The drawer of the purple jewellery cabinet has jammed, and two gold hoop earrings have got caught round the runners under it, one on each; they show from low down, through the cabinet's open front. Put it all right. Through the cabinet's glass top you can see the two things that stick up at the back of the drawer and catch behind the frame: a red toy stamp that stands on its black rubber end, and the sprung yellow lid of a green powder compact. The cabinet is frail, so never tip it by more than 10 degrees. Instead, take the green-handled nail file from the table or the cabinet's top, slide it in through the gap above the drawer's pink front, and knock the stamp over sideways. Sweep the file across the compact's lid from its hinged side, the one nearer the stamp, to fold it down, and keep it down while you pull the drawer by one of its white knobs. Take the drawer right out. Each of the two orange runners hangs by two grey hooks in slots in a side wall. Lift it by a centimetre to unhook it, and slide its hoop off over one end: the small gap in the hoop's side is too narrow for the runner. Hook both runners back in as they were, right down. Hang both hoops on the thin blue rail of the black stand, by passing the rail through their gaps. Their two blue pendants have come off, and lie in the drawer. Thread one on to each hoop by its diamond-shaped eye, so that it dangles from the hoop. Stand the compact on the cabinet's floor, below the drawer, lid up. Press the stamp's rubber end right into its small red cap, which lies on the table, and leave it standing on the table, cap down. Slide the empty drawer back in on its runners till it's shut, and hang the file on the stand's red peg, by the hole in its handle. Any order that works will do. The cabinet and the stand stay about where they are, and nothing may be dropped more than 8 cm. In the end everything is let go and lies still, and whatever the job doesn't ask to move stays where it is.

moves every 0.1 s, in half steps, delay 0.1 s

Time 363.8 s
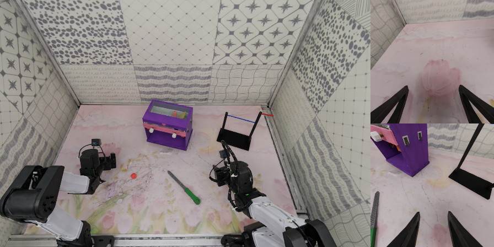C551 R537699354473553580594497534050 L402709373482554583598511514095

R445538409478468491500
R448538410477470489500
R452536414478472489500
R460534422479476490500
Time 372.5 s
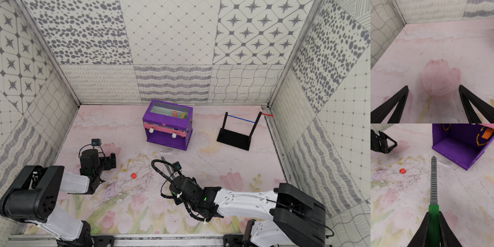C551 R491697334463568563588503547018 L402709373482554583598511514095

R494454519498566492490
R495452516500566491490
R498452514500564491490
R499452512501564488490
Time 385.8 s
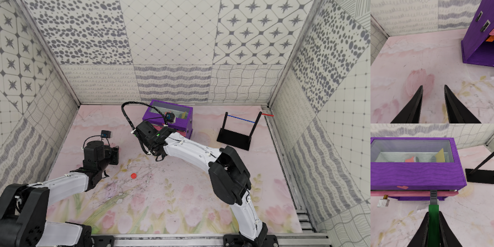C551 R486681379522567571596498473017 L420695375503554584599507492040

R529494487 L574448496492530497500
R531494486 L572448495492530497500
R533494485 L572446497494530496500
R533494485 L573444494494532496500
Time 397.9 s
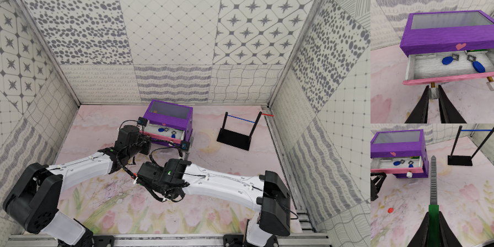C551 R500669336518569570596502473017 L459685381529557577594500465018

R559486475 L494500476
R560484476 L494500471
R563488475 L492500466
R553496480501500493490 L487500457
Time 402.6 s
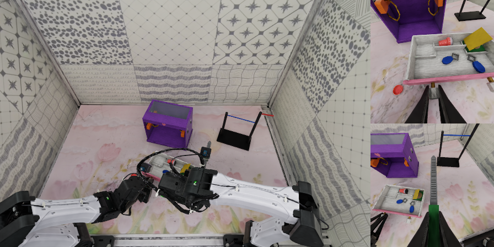C551 R516666329520568570596500473017 L465702339537560571588501453018

L510480511505500493490
L512480510505500493490
L509480509505500493490
L511480508505500493490
L511482508505500493490
L511482508505500493490
L509482509505500493490
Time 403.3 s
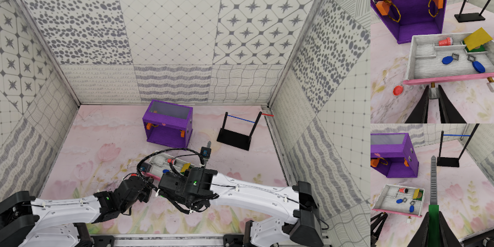C551 R516666329520568570596500473017 L465702339537560571588501453018

L509482509504500494490
L509482509504500495490
L509484509504500495490
L509484509504500495490
L509484509504500495490
L509482509504500495490
L509484509504500495490
L509482509504500495490
L509484509504500495490
L509504509505498493490
L510524511505498493490
L509542509505498493490
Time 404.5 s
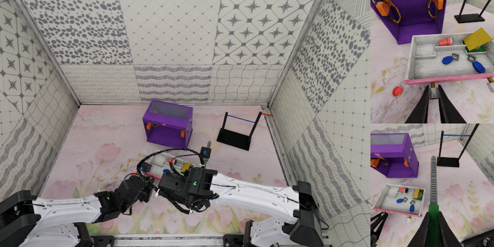C551 R516666329520568570596500473017 L465703339537559572588501453018

L508544507505498493490
L510518511508498489490
L516498514511498486490
L519490515512498485490
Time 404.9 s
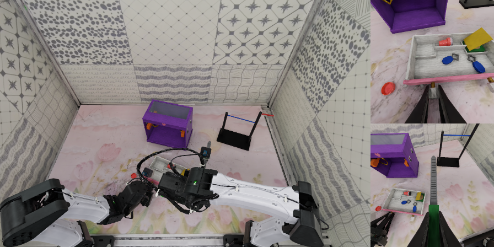C551 R516666329520568570596500473017 L464713338535562570589503454018

L514500513510498488490
L508508507507498492490
L506506508507498492490
L508502507507500492490
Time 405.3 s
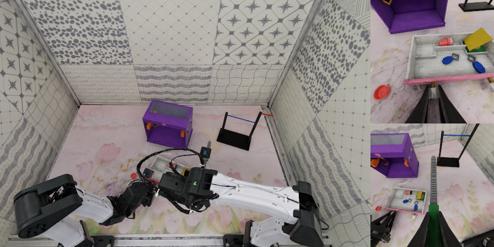C551 R516666329520568570596500473017 L465716339536559572589501454018

L505502506505500493490
L505504504504500495490
L502508504
L502510504
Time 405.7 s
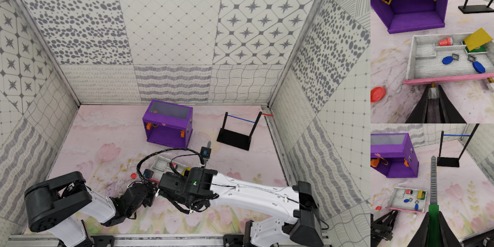C551 R516666329520568570596500473017 L466717340537557573589500455018

L501508502
L499506498
L496506497
L496506497
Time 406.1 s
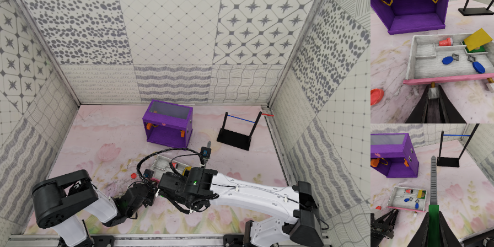C551 R516666329520568570596500473017 L467717341537555574589500455018

L497506495
L497506495
L498506496
L498506496
L498506496
L498506496
L498506496
L498506496
L498506496
R495488512497484499490 L498506496498502501525
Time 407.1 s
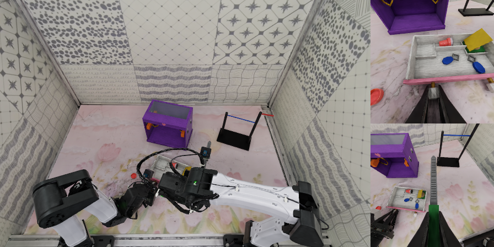C551 R516666329520568570596500473017 L467717341538555575589499455018

R491478522495470498490 L498506496498502501525
R486470530493458499490 L497506495497502504521
R481466530491450500490 L494514492496502506500
R474472529488444499490 L490510489495500507500
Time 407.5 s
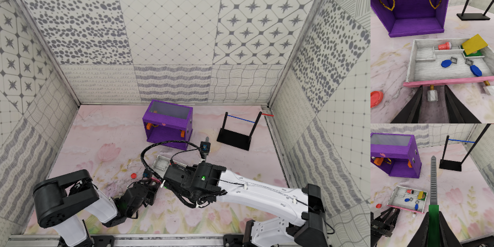C551 R516663333514569571598498483018 L468716341539553576589498455041

R467480528487440497490 L488504486496500506500
R463486528488438499490 L477492464495500507500
R460488527489436501490 L466478446495500507500
R457488526490434503490 L459466442501500515500
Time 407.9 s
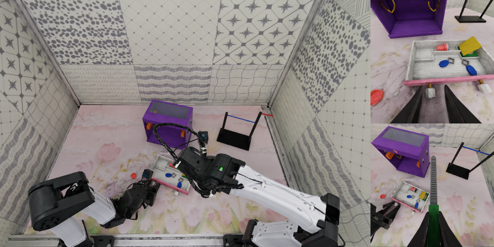C551 R516660339501573569600494505018 L468713339541551576589496454041

R455490525490432503490 L453468448505500527500
R450492525491432505490 L457482473512500541500
R448490526492432506490 L461496493518502554500
R447490527494432510490 L469500514525504562500
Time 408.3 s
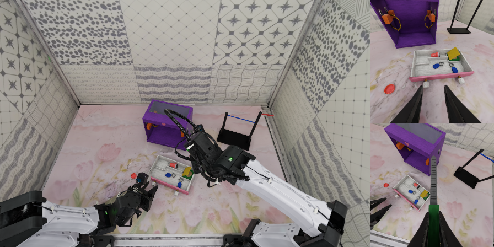C551 R515660344488578561595492529017 L467702332544545578587499452041

R443490529494430510490 L482486522531508561500
R443494529495430512490 L495470530535510556500
R440494528496430511490 L501466529536510553500
R443498529497430513490 L505460531537512551500
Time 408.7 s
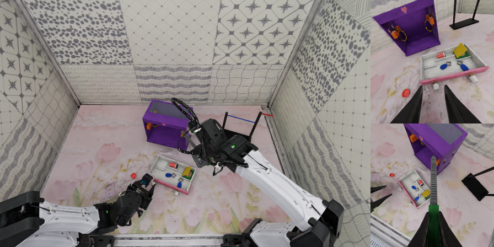C551 R513662349475583550585494552017 L465699335536542583583526451041

R444498526497430513490 L507456532539512550500
R447502527497430513490 L508452534538512548500
R447506527498432514490 L508450534540512547500
R451512523496432513490 L509448536540512547500
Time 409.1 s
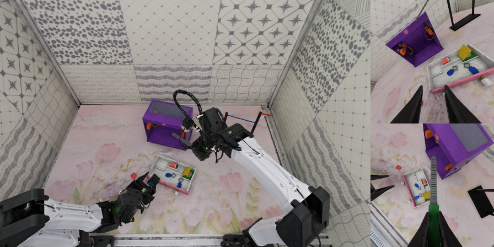C551 R510665355464585538568496573017 L467693339534534588572550452041

R454516519495434512490 L511448535540512547500
R461504507497448513490 L513448534539512545500
R466494495500462513490 L515446533541512544500
R473484487501476515490 L516446532541514544500
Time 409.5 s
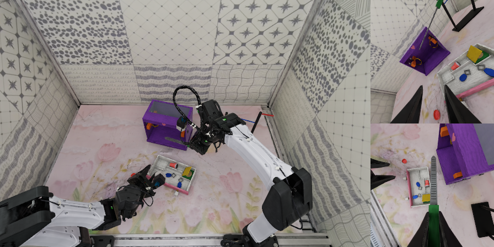C551 R507669360458587525550499587017 L468687344534523591558571460041

R475482490501484515490 L521446532541516544500
R477482494501488515490 L524444530540518543500
R478482496501490515490 L526442529540518543500
R478484496501490515490 L529446530537518542500
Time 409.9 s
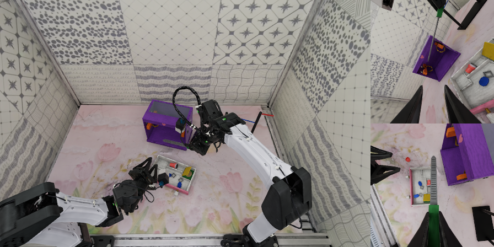C551 R506669359456587522545500589017 L469680349535512593541587473041

R478484496501490515490 L530452532533518539500
R478484496501492515490 L528464528528516533500
R479484497501492515490 L527478527519512524500
R480484497501492515490 L525488523511510517500
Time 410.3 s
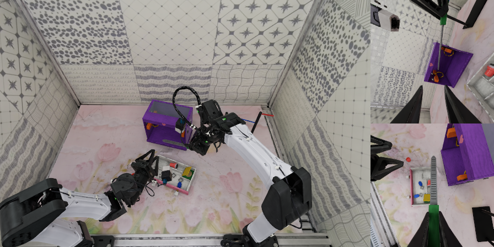C551 R506669359456587522545500589017 L471673354538503592526595486041

R480484497501492515490 L524494521506508512500
R480484497501492515490 L520494521505506509500
R478484496501492515490 L519498520502506508500
R478484496501492515490 L517500520501506506500
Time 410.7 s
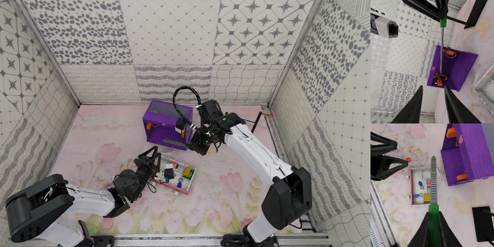C551 R506669359456587522545500589017 L473672357540502592522597489041

R480486497502492513490 L517498520501506506500
R481486498502494513490 L515502517499504507500
R484486499501494511490 L512502510498504505500
R484486499501494511490 L510504506498504505500
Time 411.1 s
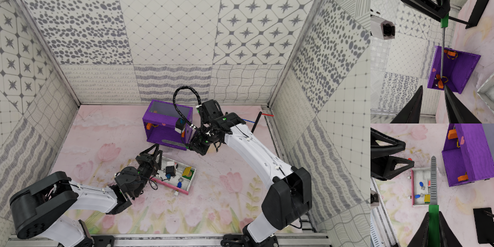C551 R506669358454586521544501590017 L475671359540501592522597490041

R484486499501494511490 L509506504498504505500
R484486499501494511490 L507506505498504505500
R483488497501494511490 L507506505498504505500
R486490498503496510490 L507506505498504505500
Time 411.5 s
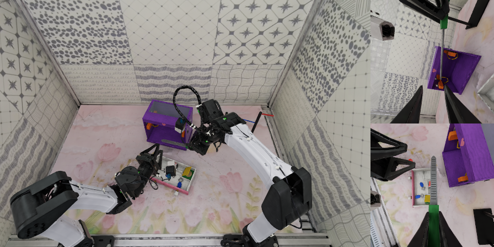C551 R505669358453586521543502590017 L475671359541501591522597490041

R489492501502496508490 L507506505498504505500
R492494502503498505490 L507506505498504505500
R494494501 L507506505498502505500
R494494501 L506506504498502505500
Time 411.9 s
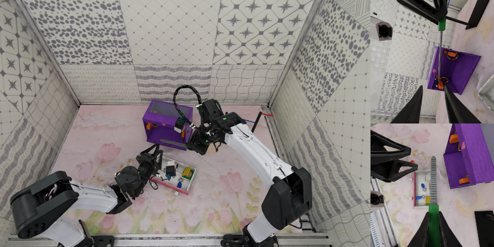C551 R504668358451585520542503591017 L475671359541501591522597489041

R494494501 L506506504498502505500
R494494501 L506504504498502505500
R494494501 L506504504498502505500
R494494501 L506504504498502505500
R496496500 L506504504498502505500
R497496499 L506504504498502505500
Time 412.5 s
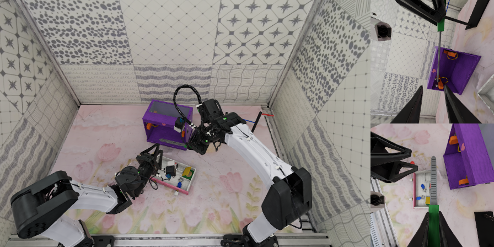C551 R504668359451584521542502591017 L475672359541501591522597490041

L506504504498502505500
L505506502498502505500
L503508501498502505500
L501508502
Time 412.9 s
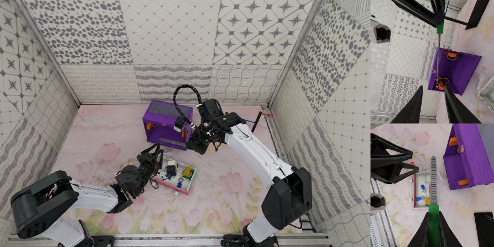C551 R504668359450584521542502591017 L476671360541501591521597490041

L501506502
L501504502
L500504500
L500504500
L500504500
L500504500
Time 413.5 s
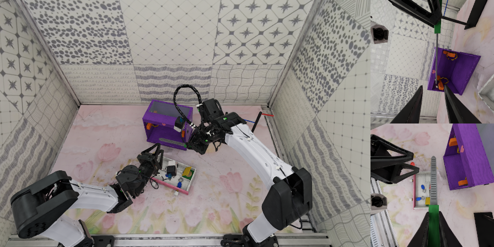C551 R504667359450584521542502591017 L476672360542502591520597489041

L500504500
R500504500 L500504500
R500504500 L500504500
R500504500
R500504500
R500504500 L507504514500500500489
R500504500 L516508528502500499489
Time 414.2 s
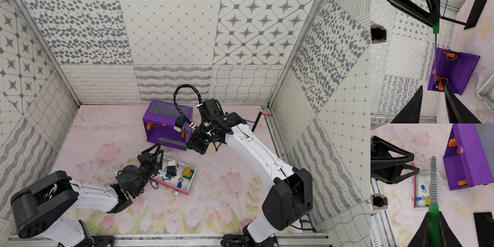C551 R504667359450584521542502591017 L476672360542502591519597489039

R500504500 L523506536504500498493
R500504500 L522496534507500496500
L517484525510500493500
L515480521510500493500
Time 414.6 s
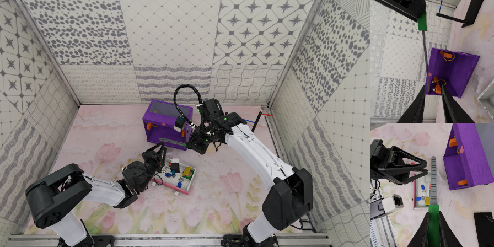C551 R504667359450584521542502591017 L479676365541504591517598488031

L512480519507500492500
L511482517508500494500
L505484511506500495500
L505488511504500495500
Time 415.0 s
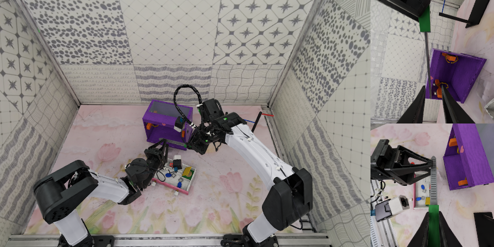C551 R504667359450584521542502591017 L481675368541502591518598490031

L506488512504500495500
L507486514504500495500
L505490511
L502490504
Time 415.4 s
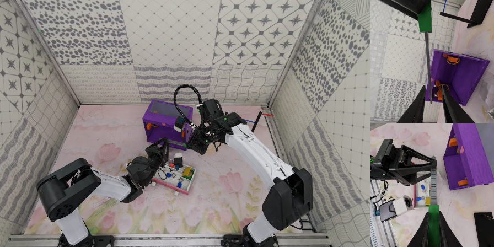C551 R504667359450584521542502591017 L482675370541501591519598491031

L501492502
L503492501
L500492500
L500492500
L500492500
L500492500
L500492500
L500492500
L500494500
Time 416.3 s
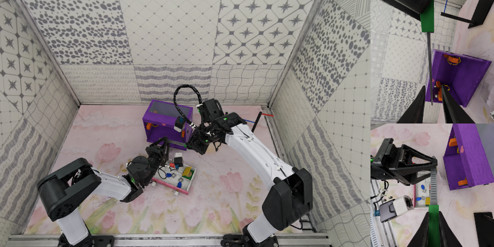C551 R504667359450584521542502591017 L482674370541500591520598491031

hold
hold
hold
hold
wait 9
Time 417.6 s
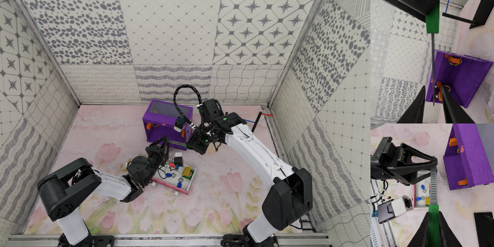C551 R504667359450584521542502591017 L482673370541499591520598492031

hold
L500500500500500500469
L500500500500500500469
L500500500500500500488
hold
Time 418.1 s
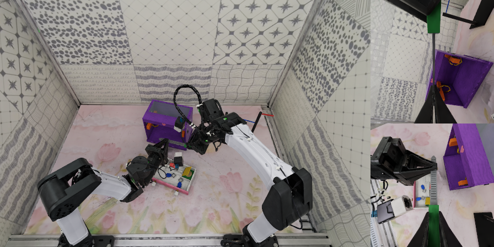C551 R504667359450584521542502591017 L482673370541499591521597492003

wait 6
R502500499500500500517
R502500499500500500517
R500500500500500500515
hold
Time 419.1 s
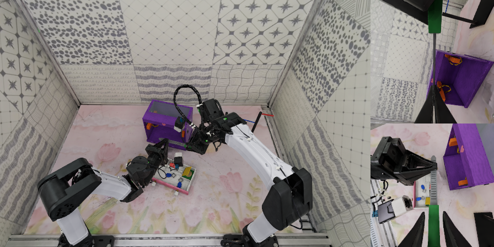C551 R504667359450584521542502591033 L482673370541499591520598493002

hold
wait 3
R514476493
R529454487
R537434472507494505500
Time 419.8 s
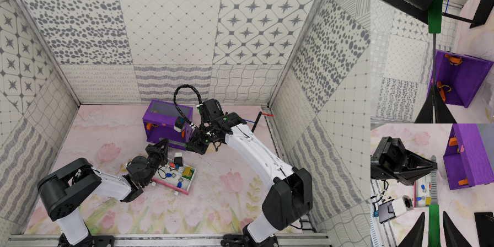C551 R504667358450584521542503591033 L482673370541499591520598492002

R541416461515488512500
R526426442526480520500
R512444431532474524500
R498470429536468527500
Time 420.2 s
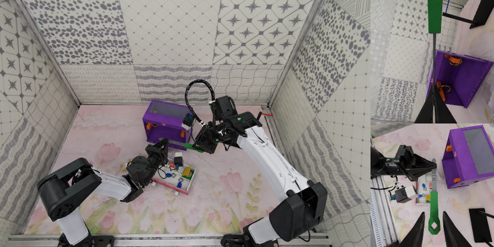C551 R510658354445580525540499592033 L482673370541499591520598492003

R489478443540468529500
R482474455543468532500 L503472492496506497498
R483468462546470533500 L503444485492514497498
R484464477539476527500 L503434483493514495498
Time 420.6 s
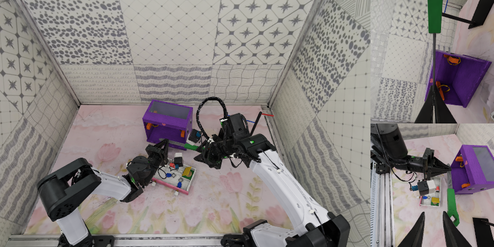C551 R510659343432568526528491596033 L482674370542501591519598490002

R485464479537478524500 L503412480494516492498
R486468480534480523500 L506422481490518494498
R490476471533480521500 L504426478485520497498
R493474477527484518500 L502442481487516497498
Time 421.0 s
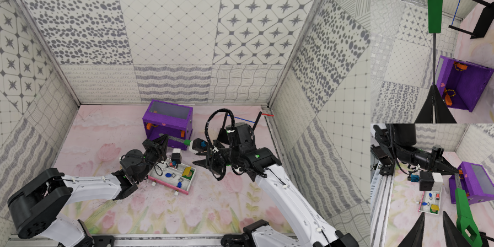C551 R509658338422556527520481596033 L483660367550500587523596486002

R491470478530484519500 L503442479486520498498
R492472475531482520500 L504446473481524498498
R493478468531482522500 L506434468480528497498
R492474462535480525500 L505416457480532492498
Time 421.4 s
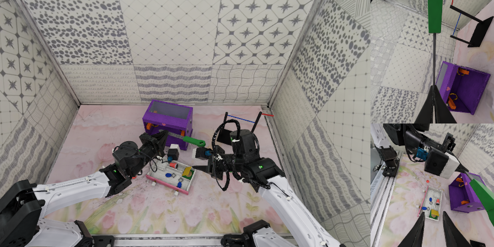C551 R508657334416547527516474595033 L484650364558504581524594478002

R490470458541476528500 L509418451478538491498
R492472466537480524500 L506446459479532495498
R491470464538478526500 L508464453475536495498
R490468458541476528500 L511474447473540496498
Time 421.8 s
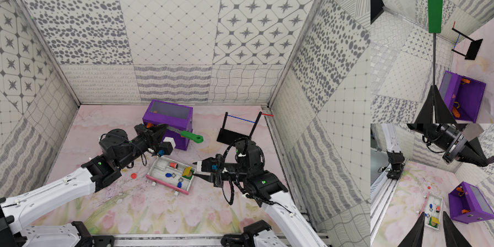C551 R507656328409533524511463592033 L485635359570506571526591467002

R486470451545474531500 L510478441471546492498
R482468446547474535500 L509472435473548487498
R460466464539480527500 L509490430472550485498
R438466480529486521500 L513506428472552485498
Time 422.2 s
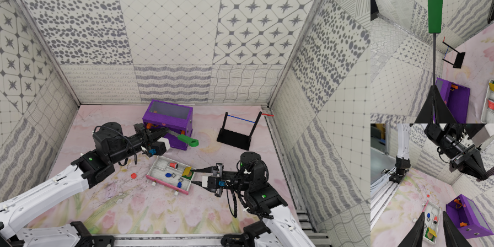C551 R505656320403517517506448585033 L486634352583512555521584450002

R450466499521494514500 L513530428474552484498
R477474516514506511500 L512554427474552484498
R497480521511512508500 L509572430475548486498
R503482514507510505500 L509568437481544485498
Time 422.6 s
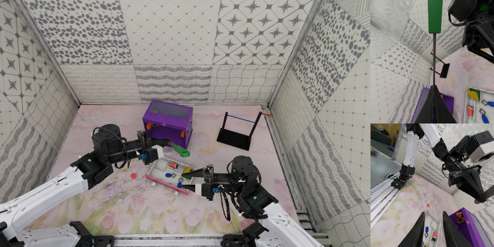C551 R498654317401510509502442582033 L488641343594513532513573433002

R502488513505508504500 L509552451487538484498
R503490510504508503500 L508556458490534485498
R503490510504508503500 L506554463493530486498
R503492510503508501500 L503552467495526487498
